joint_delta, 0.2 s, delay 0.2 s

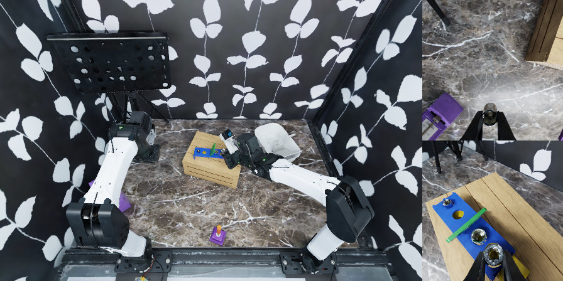R joints 38 95 68 -8 0 -1, 379 2 174, 63 51 -59, 63 -77 0, 22. L joints -2 86 86 -73 0 1, 318 296 210, 29 0 -96, -4 -100 -1, 16. Camera -120 63 871, 63 0 -78, 1 -100 1

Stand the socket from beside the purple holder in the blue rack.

R501528546449498505490 L500500500499502499493
